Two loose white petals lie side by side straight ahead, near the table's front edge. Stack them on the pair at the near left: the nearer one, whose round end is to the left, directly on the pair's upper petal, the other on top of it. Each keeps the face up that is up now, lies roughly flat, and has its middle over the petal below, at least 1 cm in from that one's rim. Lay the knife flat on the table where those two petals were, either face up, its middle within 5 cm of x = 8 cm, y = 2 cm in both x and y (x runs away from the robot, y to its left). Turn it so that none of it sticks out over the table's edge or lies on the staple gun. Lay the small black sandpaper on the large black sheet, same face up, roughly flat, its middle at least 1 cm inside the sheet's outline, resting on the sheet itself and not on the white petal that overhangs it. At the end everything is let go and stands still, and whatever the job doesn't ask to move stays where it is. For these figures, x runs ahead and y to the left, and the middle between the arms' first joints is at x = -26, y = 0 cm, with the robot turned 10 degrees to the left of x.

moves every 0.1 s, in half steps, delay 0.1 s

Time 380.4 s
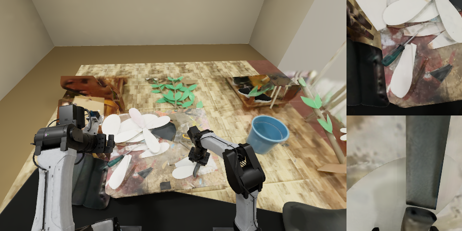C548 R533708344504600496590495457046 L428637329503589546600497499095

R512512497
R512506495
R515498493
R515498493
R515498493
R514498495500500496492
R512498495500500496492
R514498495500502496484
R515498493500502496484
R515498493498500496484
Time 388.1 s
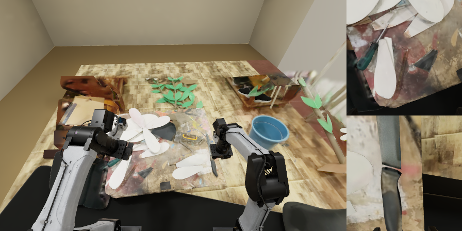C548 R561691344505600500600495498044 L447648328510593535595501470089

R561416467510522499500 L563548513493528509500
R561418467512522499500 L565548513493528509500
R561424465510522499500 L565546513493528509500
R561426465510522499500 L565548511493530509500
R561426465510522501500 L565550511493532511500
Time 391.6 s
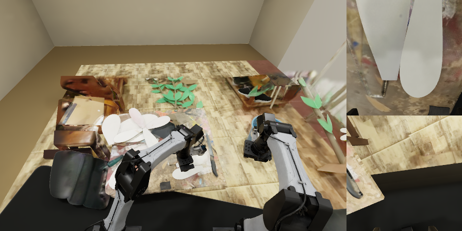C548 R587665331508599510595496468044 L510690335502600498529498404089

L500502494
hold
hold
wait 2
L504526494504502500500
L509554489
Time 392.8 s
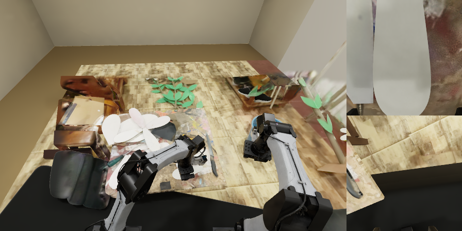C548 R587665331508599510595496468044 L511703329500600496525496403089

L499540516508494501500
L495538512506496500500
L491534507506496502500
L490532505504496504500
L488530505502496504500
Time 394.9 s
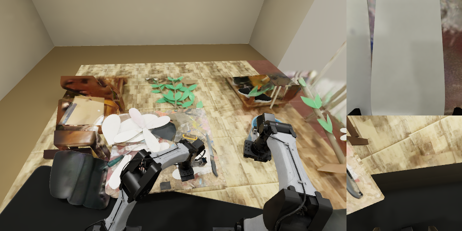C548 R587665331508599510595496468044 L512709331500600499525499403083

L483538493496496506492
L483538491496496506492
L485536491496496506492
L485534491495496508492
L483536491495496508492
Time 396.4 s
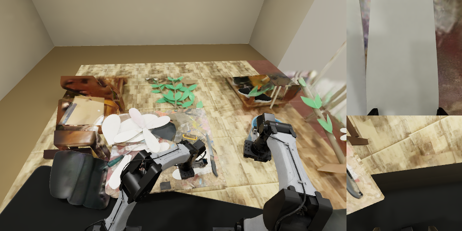C548 R587665331508599510595496468044 L512709329500600497525497403051

L482536504500496506492
L481538506500496506492
L481538506501496506492
L481538506501496506492
L481538508501496506492
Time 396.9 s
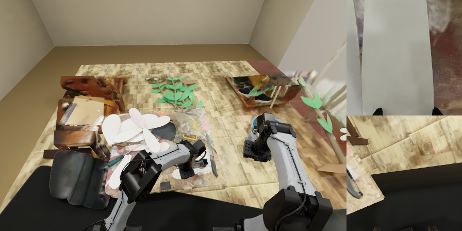C548 R587665331508599510595496468044 L513709328500600497525497403044

L481538508501496506492
L481538510501496506492
L481538510501496506492
L481538510501496506492
L481538510501496506492
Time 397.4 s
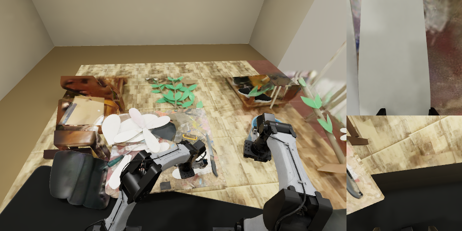C548 R587665331508599510595496468044 L513709328500600496525496403038

L481538510501496506492
L481540510501496506492
L481540510501496506492
L481538510501496506492
L481540510501496506492
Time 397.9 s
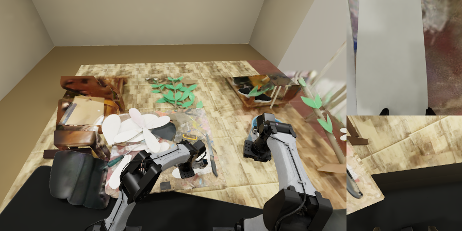C548 R587665331508599510595496468044 L512708328500600496525496403033

L481540510501496506492
L481540510501496506506
L481540510501496506500
L481540510501496506500
L481540510501496506500
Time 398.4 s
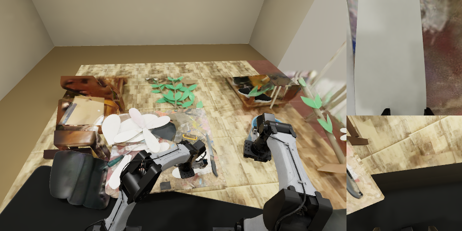C548 R587665331508599510595496468044 L512708328500600496525496403031

L487514517504496504500
L492488521508496501500
L492450521508496501500
L492412521508496501500
L494418522508496499506
L491434515506498500500
L483458507504498502506
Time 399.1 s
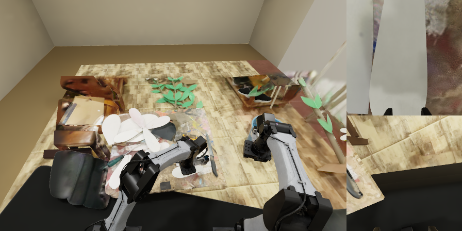C548 R587665331508599510595496468044 L514703330501600498525497403026

L485462507506498500500
L491462511508498499506
L495462514508498497500
L495464514508498497506
L499468512508498497500
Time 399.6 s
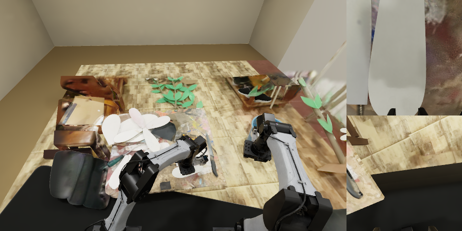C548 R587665331508599510595496468044 L512700330499600497526498403021

L501480508506498497506
L502496502
L500504498500500500506
L500506498
L500506498498500500506
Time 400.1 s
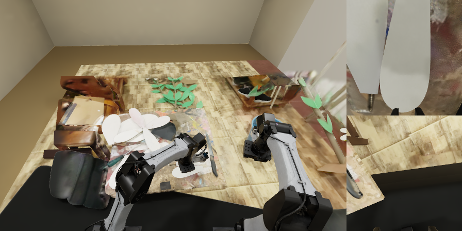C548 R587665331508599510595496468044 L512697331501600500526500404015

L500506498
L500506498498500500506
L500506498
L500506498500500500506
L500506498
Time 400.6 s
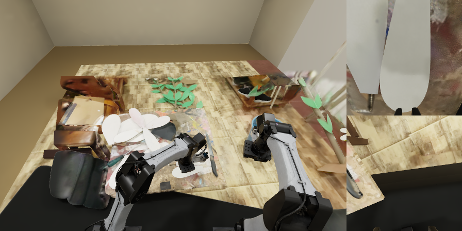C548 R587665331508599510595496468044 L512697331501600500526500404010

L500506498498500502506
L500504498
L500504498498500500506
L502504500
L502504500500500500506
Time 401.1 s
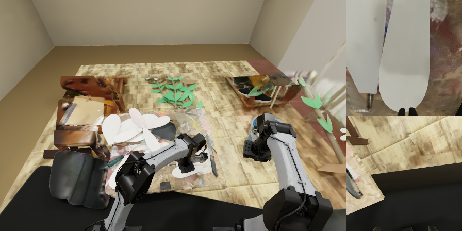C548 R587665331508599510595496468044 L512697331500600500526500404004

hold
L500502500500500500506
hold
L500504500500500500506
L500502498
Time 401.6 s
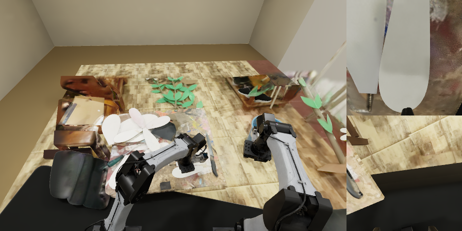C548 R587665331508599510595496468044 L512697331500600500526500404000

hold
L484508497496502500540
L468514493494506500540
L454516492492508499540
L452506494492510495540
L460494499497512492533
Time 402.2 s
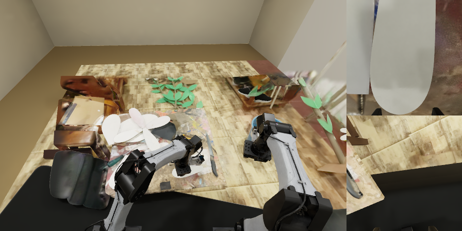C548 R587665331508599510595496468044 L504703329497600494526495403066

L466490499497514488513
L478504500499512488500
L488520501501510490500
L500526502503508492500
L508524505503506492500
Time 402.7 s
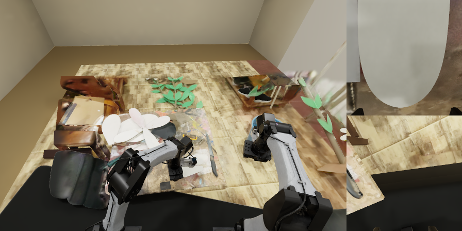C548 R587665331508599510595496468044 L498707328499600491521492403079

L510518503502504494500
L508518499498504496500
L511516491
L517512485
L518512481496502500500
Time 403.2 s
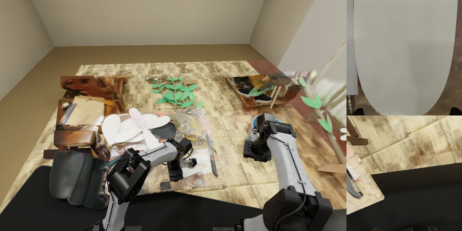C548 R587665331508599510595496468044 L499709329501600493521493402079

L520510478496500500500
L520510472496498500500
L519510469496494502500
L518510475496492502500
L520510478494492501500
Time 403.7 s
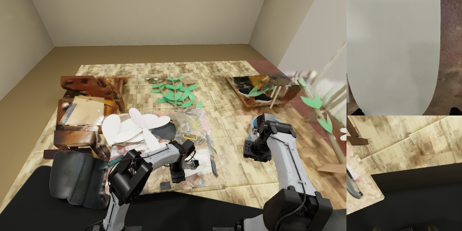C548 R587665331508599510595496468044 L502709327501600495522495403079

L523510486494494500500
L526510496494494500500
L534510501494494500500
L538512503494494500500
L538512501494494500500
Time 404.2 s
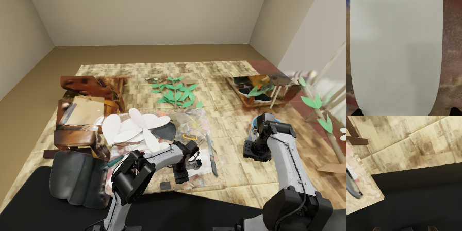C548 R587665331508599510595496468044 L507709327502600495526495404079

L534512499494494501500
L530512497494496501500
L521512494494498501500
L517512493494498501500
L517512493494498501500
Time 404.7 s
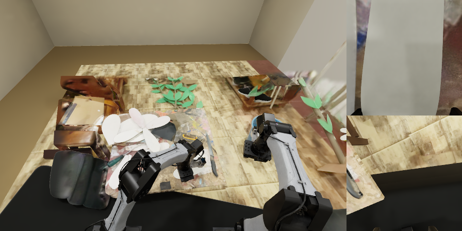C548 R587665331508599510595496468044 L511709328502600495528495404079

L522512496494498501500
L526514496494498501500
L523514494494498501500
L515514493494498501500
L507514491494500501500
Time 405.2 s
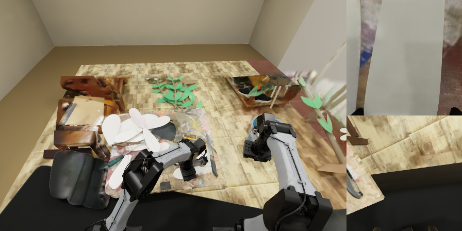C548 R587665331508599510595496468044 L514709329501600495530495405079

L507514491
L507514491
L507514491
L505514490
L505514490
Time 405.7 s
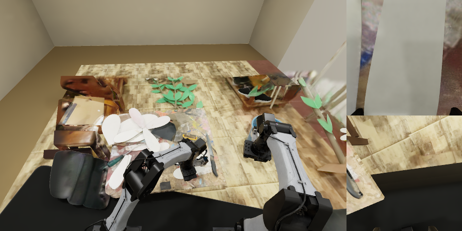C548 R587665331508599510595496468044 L514709329501600494531494405079

L503514490
L501518490496504500500
L497522490496508502500
L493526487496508502500
L489530485496510504500
L485534485496514506500
L483536485496514506500
L483536485494512505500
L485536485494508505500
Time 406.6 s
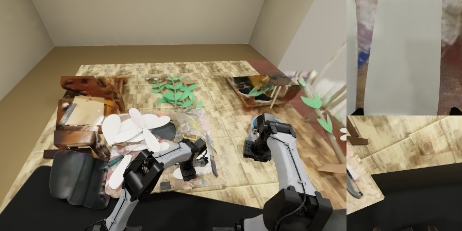C548 R587665331508599510595496468044 L514709329500600495527495404079

L485536485494506505500
L485536485494506505500
L485536485494506505500
L485536485494506505500
L487536485494506505500
L485536485492504505500
L487534485496504506500
L487532487498504506500
L487532487496504506500
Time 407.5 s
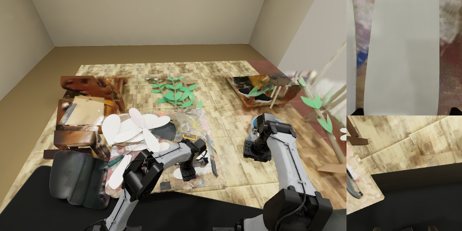C548 R587665331508599510595496468044 L514709329500600496526496403079

L487532487496504506500
L487532487496504506495
L487532487496504506495
L487532487496504506492
L487532487496504506492
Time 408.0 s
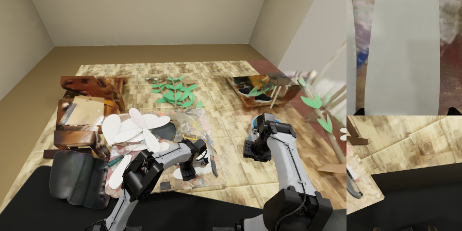C548 R587665331508599510595496468044 L514709329500600496526496403073

L487532487496504506492
L485532487496504506492
L485532487495504508492
L485532487495504508492
L485532487495504508492
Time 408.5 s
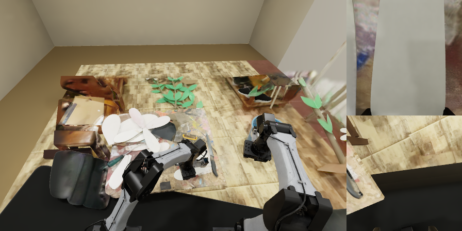C548 R587665331508599510595496468044 L514709329501600496526496403063

L485532487495504508495
L485532487495504508495
L491506491498504504506
L498482498502504500500
L498444498
L500408500
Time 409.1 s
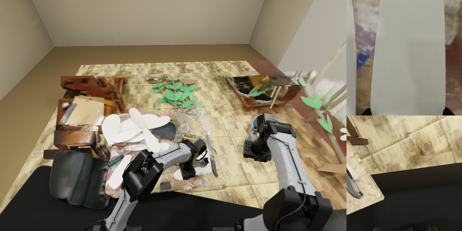C548 R587665331508599510595496468044 L514709329501600496526496403063

L500410500
L498430500
L490452495
L492462495
L496462500504504496500
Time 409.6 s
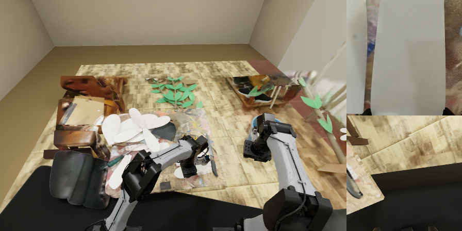C548 R587665331508599510595496468044 L514703329499600495525495403063

L500462502504504496500
L500466504504502494500
L502474504504502496500
L502486504
L500498502
